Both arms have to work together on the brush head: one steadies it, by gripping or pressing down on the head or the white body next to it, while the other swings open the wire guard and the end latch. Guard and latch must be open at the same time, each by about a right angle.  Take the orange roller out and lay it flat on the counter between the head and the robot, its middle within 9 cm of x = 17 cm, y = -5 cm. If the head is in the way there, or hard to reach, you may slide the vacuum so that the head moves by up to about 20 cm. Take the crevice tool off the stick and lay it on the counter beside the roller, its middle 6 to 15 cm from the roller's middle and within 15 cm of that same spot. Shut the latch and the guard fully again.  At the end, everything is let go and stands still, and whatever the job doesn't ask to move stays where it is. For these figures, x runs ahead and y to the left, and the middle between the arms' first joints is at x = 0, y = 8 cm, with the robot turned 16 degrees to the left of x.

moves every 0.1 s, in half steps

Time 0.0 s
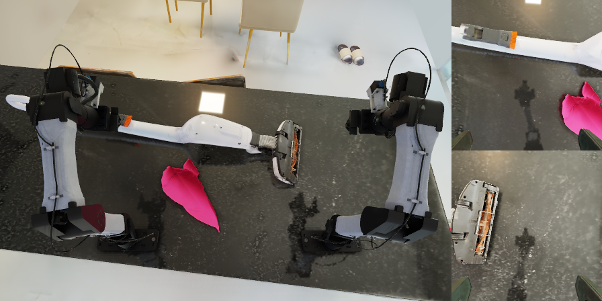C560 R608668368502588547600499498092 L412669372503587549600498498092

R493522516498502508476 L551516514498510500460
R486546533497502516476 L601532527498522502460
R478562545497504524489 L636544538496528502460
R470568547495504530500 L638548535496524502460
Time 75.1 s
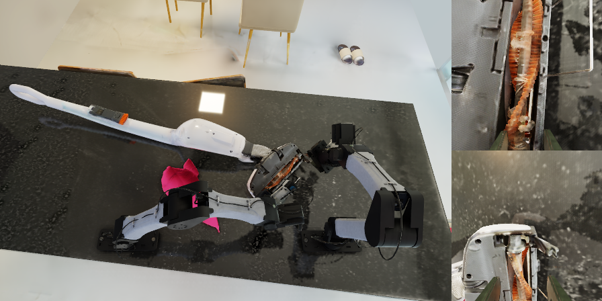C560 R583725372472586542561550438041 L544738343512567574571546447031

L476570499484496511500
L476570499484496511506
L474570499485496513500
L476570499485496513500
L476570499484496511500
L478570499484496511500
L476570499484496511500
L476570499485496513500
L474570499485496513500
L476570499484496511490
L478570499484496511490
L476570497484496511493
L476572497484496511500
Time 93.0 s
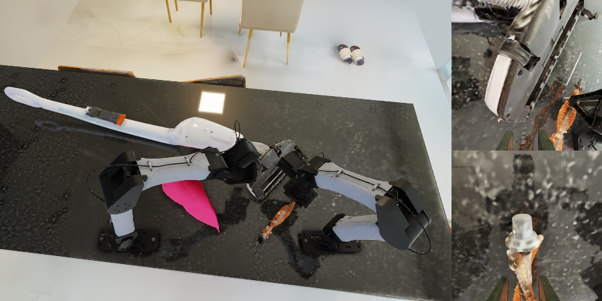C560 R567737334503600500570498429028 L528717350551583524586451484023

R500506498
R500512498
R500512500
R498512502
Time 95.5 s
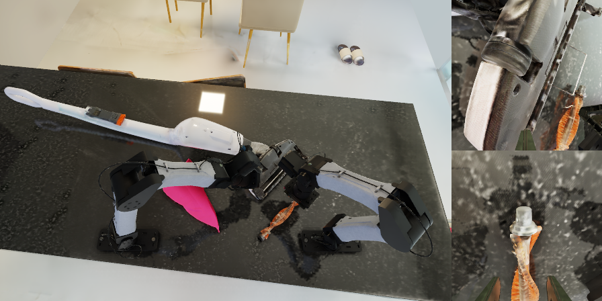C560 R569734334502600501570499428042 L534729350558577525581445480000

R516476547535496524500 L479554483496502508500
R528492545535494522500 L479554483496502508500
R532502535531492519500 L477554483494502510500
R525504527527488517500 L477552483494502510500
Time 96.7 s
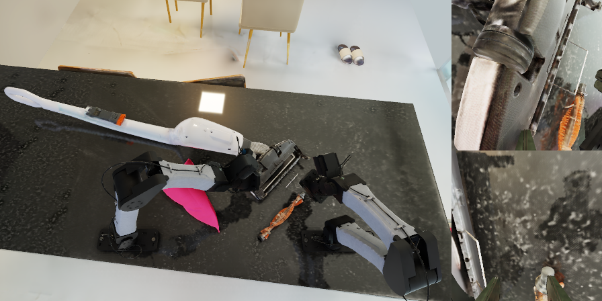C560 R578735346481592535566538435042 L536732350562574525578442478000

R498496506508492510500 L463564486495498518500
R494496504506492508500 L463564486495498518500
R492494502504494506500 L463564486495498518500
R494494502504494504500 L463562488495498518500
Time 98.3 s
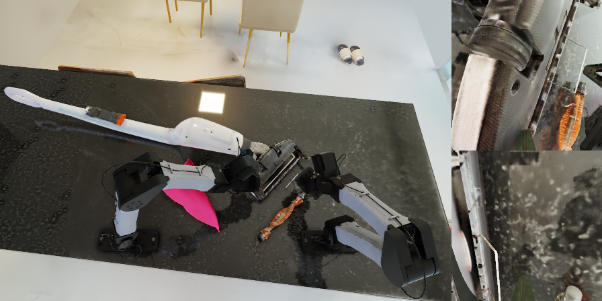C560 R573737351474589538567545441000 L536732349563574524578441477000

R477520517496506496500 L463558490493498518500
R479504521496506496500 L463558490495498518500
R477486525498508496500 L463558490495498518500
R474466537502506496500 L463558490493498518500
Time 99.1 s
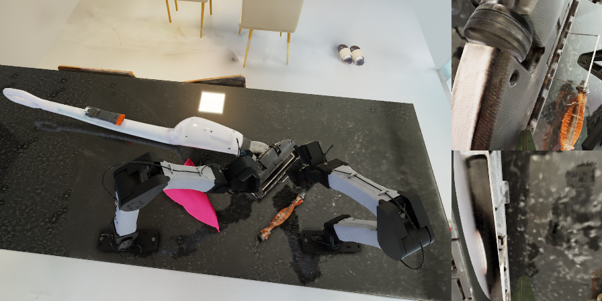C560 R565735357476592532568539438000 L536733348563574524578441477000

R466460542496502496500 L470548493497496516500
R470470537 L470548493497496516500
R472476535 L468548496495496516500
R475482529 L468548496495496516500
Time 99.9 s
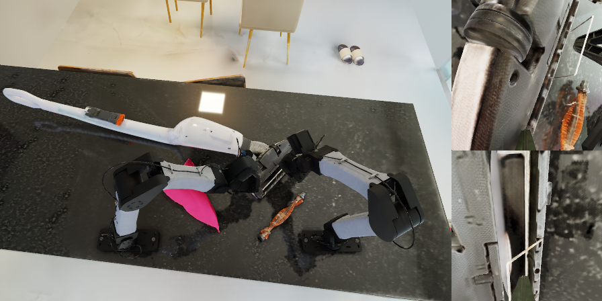C560 R560733362478593528569535437000 L536733348563574524578441477000

R483492527506504498500 L468548496497496516500
R481494527506504498500 L468548496497496516500
R483494525506504498500 L468548496495496516500
R487490521506504498500 L468548496495496516500
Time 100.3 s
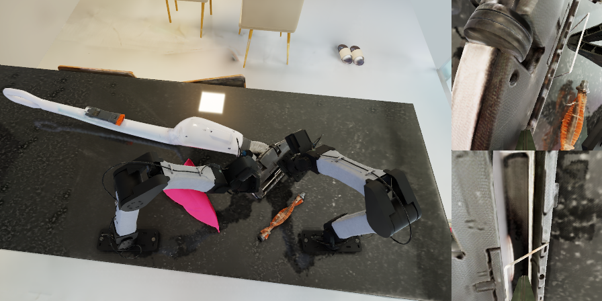C560 R559734363478594528569535437000 L536733348563574524578441477000

R489486521506504498500 L470548493497496516500
R489486519506502498500 L470548493497496516500
R489486521506502500500 L470548493495496516500
R489486521506502500500 L468548496495496516500
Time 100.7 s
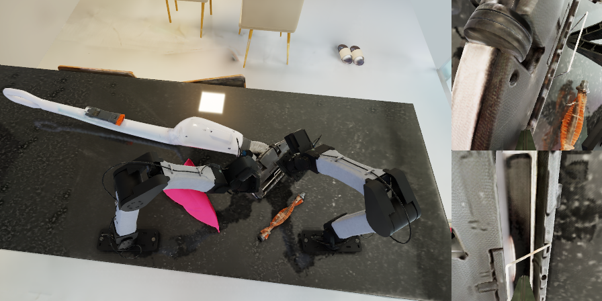C560 R558734364478593528569535437000 L536733348563574524578441477000

R491488516 L468548496497496516500
R494492510 L470548493497496516500
R498496504 L470548493497496516500
R498498504 L468548496495496516500
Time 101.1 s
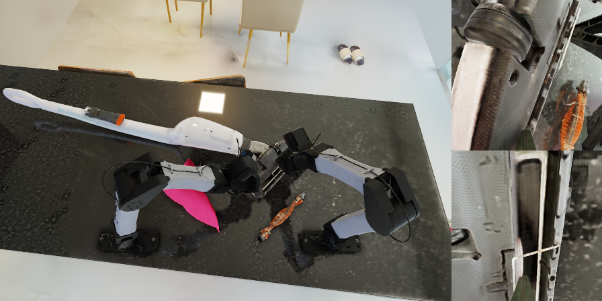C560 R558733365479593530568536437000 L536733348563574524578441477000

L468548496497496516500
L468548496497496516500
L468548496497496516500
L468548496495496516500
R502494498 L468548496497496516500
R504490496 L470548493497496516500
R502486496 L470548493495496516500
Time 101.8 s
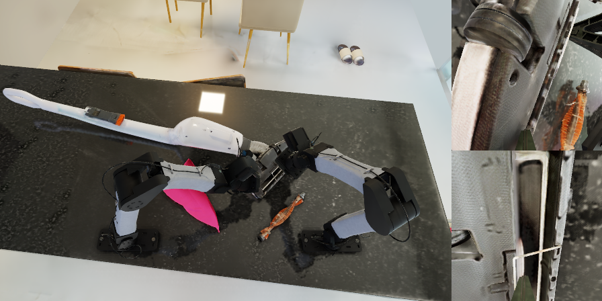C560 R558733366479593530568536437000 L536733348563574524578441477000

R502480496 L468548496497496516500
R500482500 L468548496497496516500
R496482502 L468548496497496516500
R494488504 L468548496495496516500
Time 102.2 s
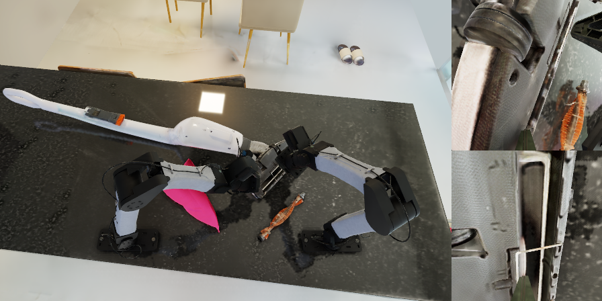C560 R557731366479593530568536437000 L536733348563574524578441477000

R492496504 L468548496495496516500
R494506500 L470548493497496516500
R498514498 L470548493497496516500
R500520496 L470548495497496516500
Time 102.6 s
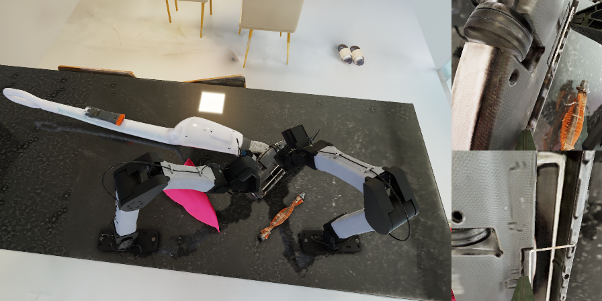C560 R556730368478592532568538438000 L536733348563574524578441477000

R500520496 L468548496497496516500
R500522496 L468548496497496516500
R502522496 L468548496497496516500
R502522496496500496500 L468548496497496516500
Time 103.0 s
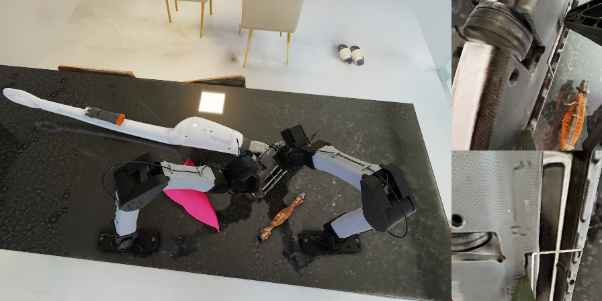C560 R555731369477592532568539438000 L536733348563574524578441477000

R500500500500500500500 L468548496495496516500
R500500500 L470546495497496516500
L470544495497496514500
R502502496 L470544495497496514500
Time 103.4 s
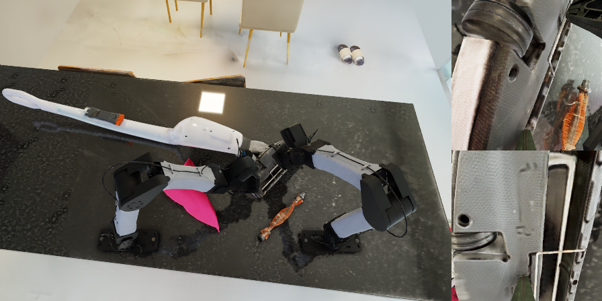C560 R554731370477591533568540438000 L535733348562574524578442477000

R504506494 L470546495497496516500
R504506494 L470544495497496516500
R508496490 L470544495497496516500
R509486486 L470544497497496514500
R517478485 L470544497497496514500
R520466489 L470546495497496516500
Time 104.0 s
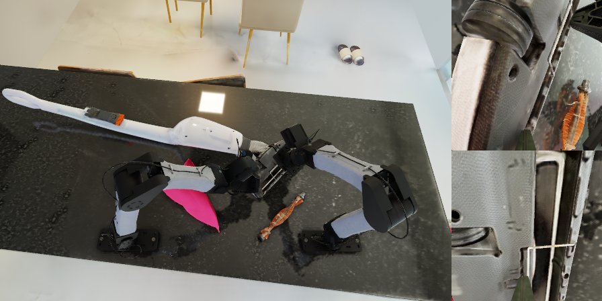C560 R556730368478593531568537437000 L535733348562574524578442477000

R544468496510502502500 L470546495497496516500
R560472501514502501500 L470544495497496516500
R572484497512502499500 L470544495497496514500
R551504488 L470544495497496514500
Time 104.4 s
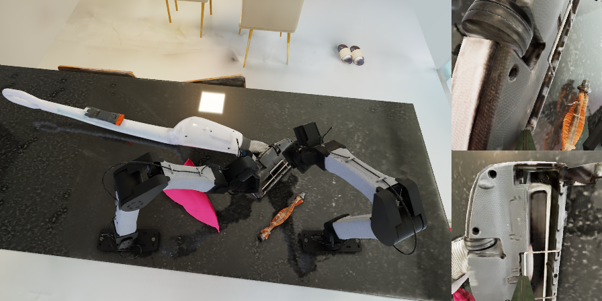C560 R563724370479590539565543437000 L535733348562574524578442477000

R541512484502496498500 L470546495497496516500
R539512484 L470544495497496516500
R541510484502496500500 L470544495497496514500
R533508484504496500500 L470544497497496514500
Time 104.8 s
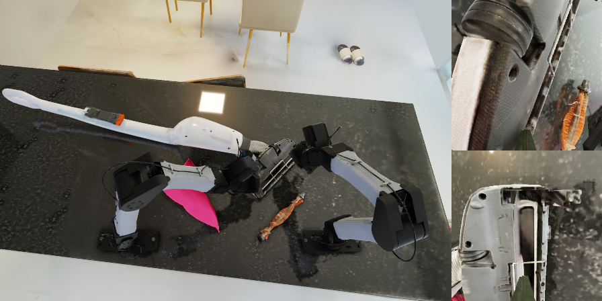C560 R569724370480589541565543438000 L535733348562574524578442477000

R527510483 L470546495497496516500
R523510485 L470544495497496516500
R523512487500496500500 L470544495497496514500
R521512485 L470544497497496514500
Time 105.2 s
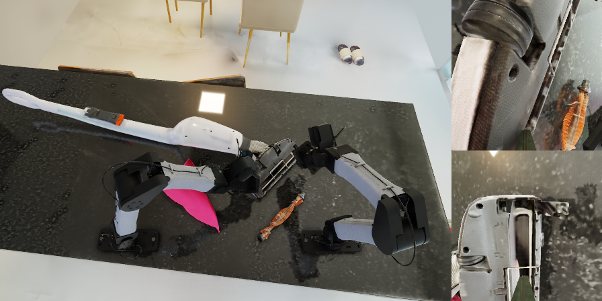C560 R572724370481588543565544439000 L535733348562574524578442477000

R521512483500496502500 L470546495497496516500
R515510483 L470546495497496516500
R509512484 L470544495497496514500
R505512484 L470544495497496514500
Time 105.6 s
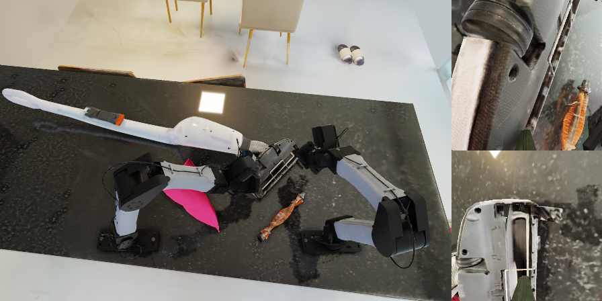C560 R574724370481588544565545439000 L535733348562574524578442477000

R505512484 L470546495497496516500
R505512484 L470546495497496516500
R505512484 L470544495497496514500
R503510488 L470544495497496514500
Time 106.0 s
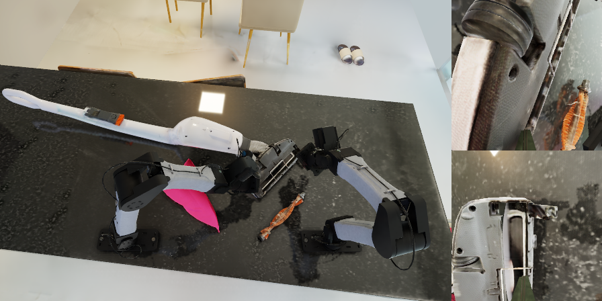C560 R575724369480588544566545439000 L535733348562574524578442477000

R502506492 L470546495497496516500
R500502496 L470544495497496516500
L470544497497496514500
L470544497497496514500
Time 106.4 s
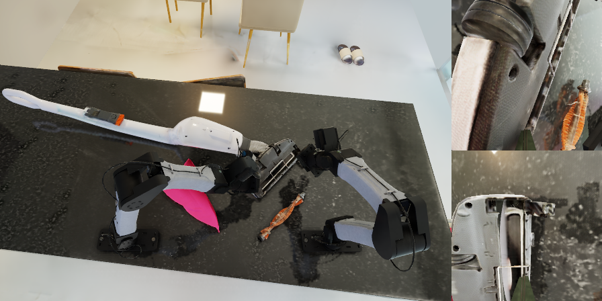C560 R575725368479588543566545440000 L535733348562574524578442477000

L470544495497496516500
R528512503502502502500 L472544493497496516500
R556524503502502504500 L472544495497496514500
R552526500 L470544497497496514500
R550528500502494506500 L470544497497496516500
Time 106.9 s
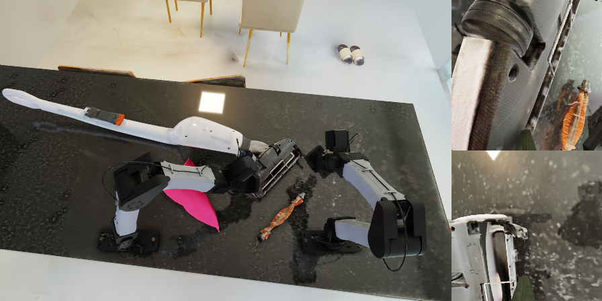C560 R584728369480587545562547437000 L535733348562574524578442477000

R552528504504492508500 L470544495497496516500
R544528500500492508500 L472544495497496514500
R518536503498490506500 L470544495497496514500
R502542510498490506500 L470544495497496516500
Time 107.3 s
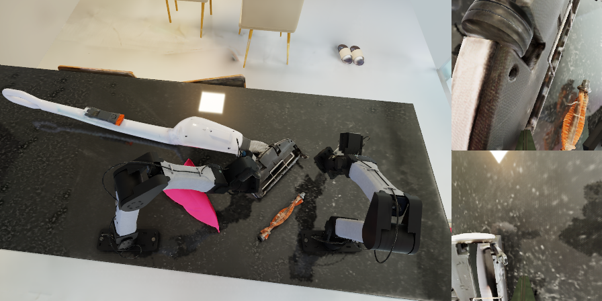C560 R591732371477585548561551439000 L535733348562574524578442477000

R491546512496492504500 L470546495497496516500
R485546513494494504500 L470544495497496514500
R477524515494496502500 L470544497497496514500
R473506513492498502500 L470546495497496516500
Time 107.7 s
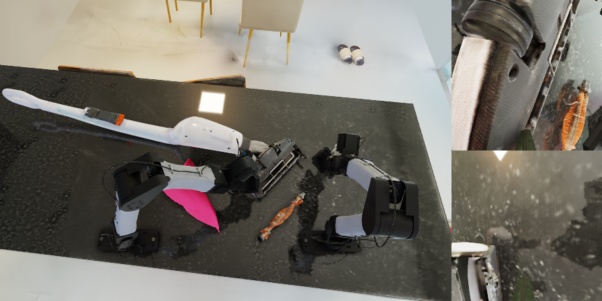C560 R591737373475584548562552440000 L535733348562574524578442477000

R471488517 L470544495497496516500
R475476525 L470544495497496514500
R478470533 L470544497497496514500
R478470535 L470546495497496516500
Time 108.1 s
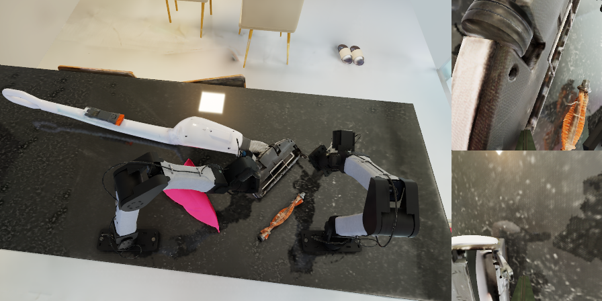C560 R587735374474586545562550440000 L535733348562574524578442477000

R474472539 L470544495497496516500
R466468544 L472544495497496514500
R464474542494502492500 L472542497497496514500
R470482535485504487500 L474540497497496514500
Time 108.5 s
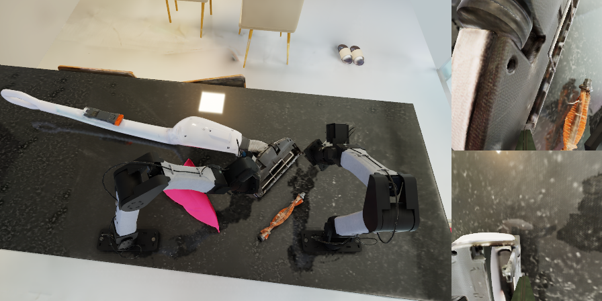C560 R582732378475587542564548440000 L535734348562575523578442477000

R483488531487506485500 L474540497497496514500
R489492529491508484500 L474540497497496514500
R491496526491508484500 L474540497497496514500
R489498529491506484500 L474540497497496514500
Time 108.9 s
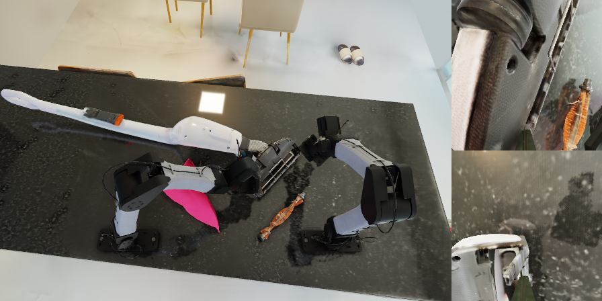C560 R580731380480591537566540436000 L535734348562575523578442477000

R489500529493506488500 L474540497497496514500
R489502529498504492500 L474540497497496514500
R489504525500504496500 L474540497497496514500
R491500520 L474540497497496514500
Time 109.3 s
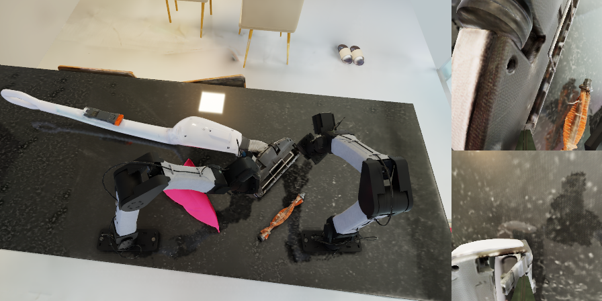C560 R579733381483593533567535435000 L535734348562575523578442477000

R493496520 L474540497497496514500
R493494520 L474540497497496514500
R493494520 L474540497497496514500
R493494520 L474540497497496514500
R493494520 L474540497497496514500
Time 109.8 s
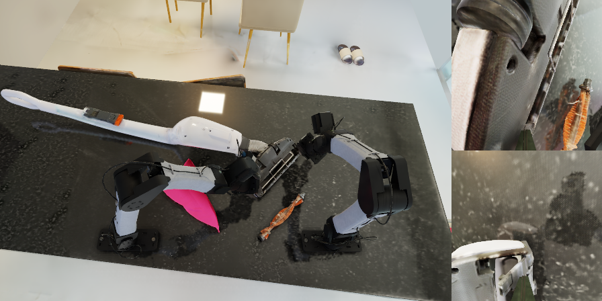C560 R579733382484593533567535434000 L535734348562575523578442477000

R493494516 L474540497497496514500
R497494512 L474540497497496512500
R498496506 L474540497497496514500
L474540497497496514500
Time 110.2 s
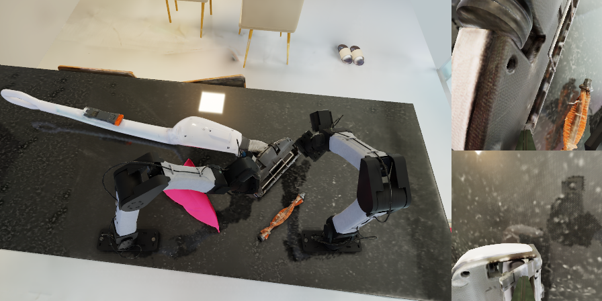C560 R578732384485593535566535434000 L535734348562575523578442477000

L474540497497496514500
L474540497497496514500
L474540497497496514500
R498504504 L474540497497496514500
R496506508 L474540497497496514500
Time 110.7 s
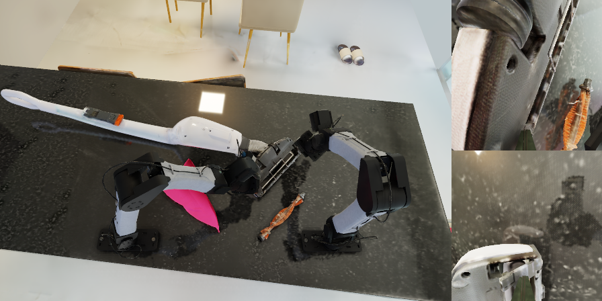C560 R578732384485593535566535434000 L535734348562575523578442477000

R494506510 L474540497497496514500
R492506510 L474540497497496514500
R494508508 L474540497497496514500
R494510506 L474540497497496514500
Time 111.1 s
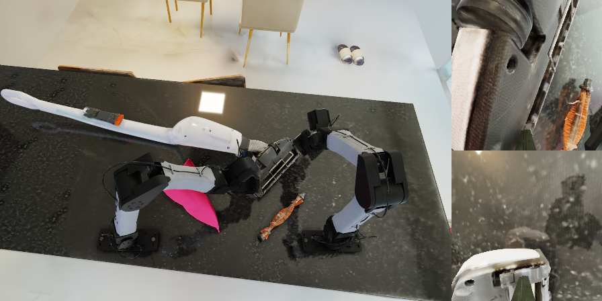C560 R577733386485593535567535434000 L535734348562575523578442477000

R496512502 L474540497497496514500
R498514498 L474540497497496514500
R498516494 L474540497497496514500
R500520490 L474540497497496514500
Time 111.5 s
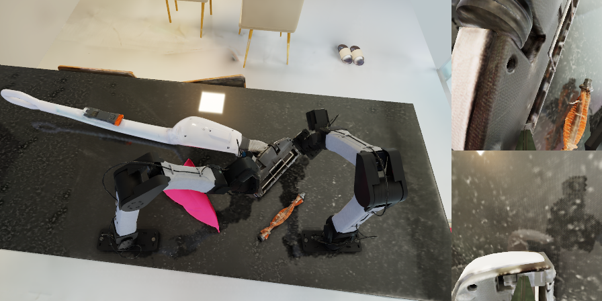C560 R576734387485592536566536435000 L535734348562575523578442477000

R499524488 L474540497497496514500
R499530482 L474538497497496512500
R501532478492500498500 L474538497497496512500
R501532476490500498500 L474538497497496512500
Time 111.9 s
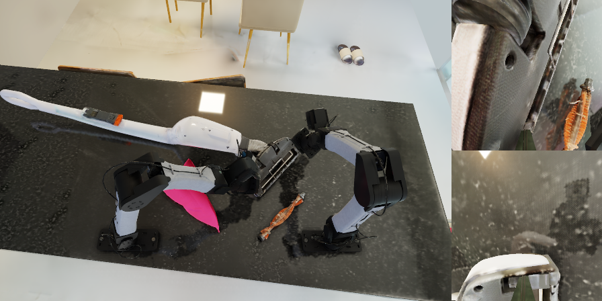C560 R576733389485591539566538436000 L535734348562575523579442477000

R503532474490500498500 L474538497497496512500
R503532474490500498500 L474538497497496512500
R503532474490500498500 L474538497497496512500
R503532474490500498500 L474538497497496512500
R503532474490500498500 L474538497497496512500
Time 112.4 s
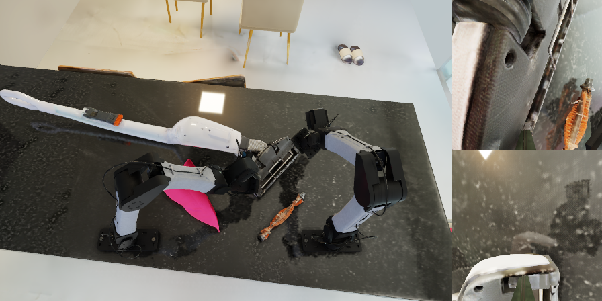C560 R576733389485591539566539436000 L535734348562575523579442477000

R503532474490500498500 L474538497497496512500
R503524478492500498500 L482524499496498510500
R505514482492500498500 L490510500498498506500
R505506484494500498500 L496494500500498502500
R507498486498500498500 L500482502500500500500
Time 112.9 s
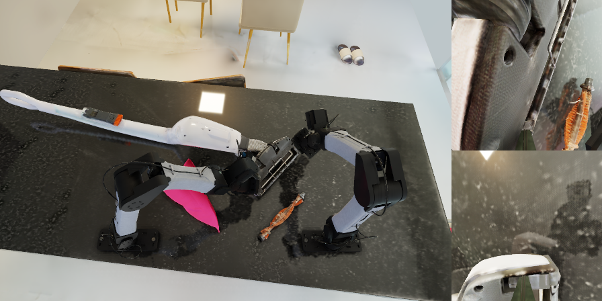C560 R576733389485590540566539436000 L535734347562575523579443477000

R511486481 L500466502
R515476475 L502450502
R514462463502500500500 L504432506
R510448459510502502500 L508416510504498492500
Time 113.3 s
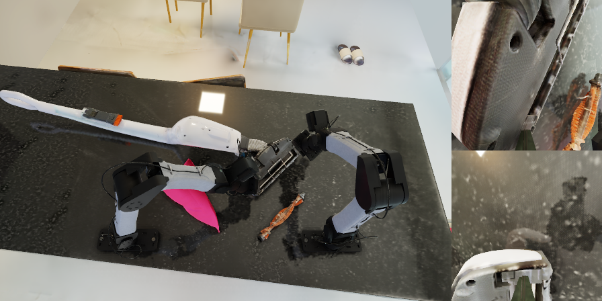C560 R576732385485592537566537435000 L532735346556580521583448479000

R504444450516502503500 L505402516506496494500
R498452448516504503500 L505392522508494496500
R496462450514504501500 L511384529510492492500
R498472468510504502500 L526386533513494481500
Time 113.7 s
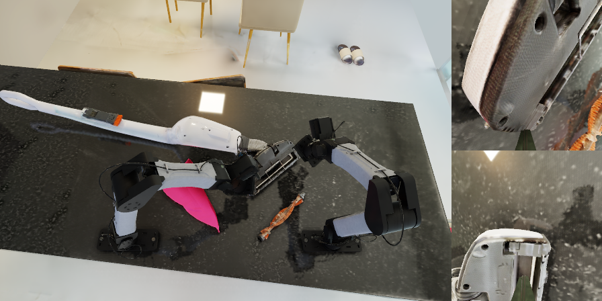C560 R575726378484588544565543438000 L526734345544588518589459482000

R503476472508504500500 L530382535515494477500
R503480472508504500500 L530378535515494477500
R503478470508504500500 L530374537515494477500
R503478474508504500500 L536370536515494473500
